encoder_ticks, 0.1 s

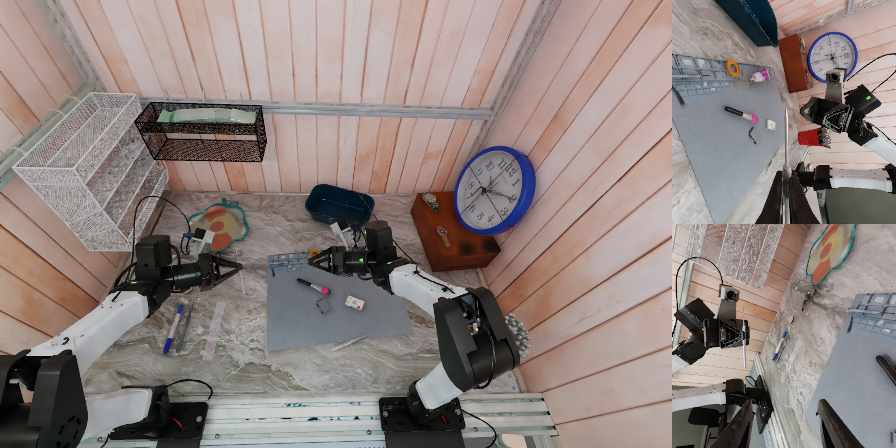R joints 18 91 49 8 -57 36, 322 -49 183, 17 94 -30, 37 -34 -86, 48. L joints -1 73 38 0 61 -40, 301 151 193, 37 -88 -29, -17 -37 91, 5. Camera -105 -59 853, 64 -5 -77, -3 -100 4
2258,3078,2610,2140,1400,2456,48,2038,2879,2478,2044,2747,1593,5

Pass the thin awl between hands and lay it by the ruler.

2305,3123,2748,1802,1622,2172,48,2083,2819,2556,1620,2518,1825,0
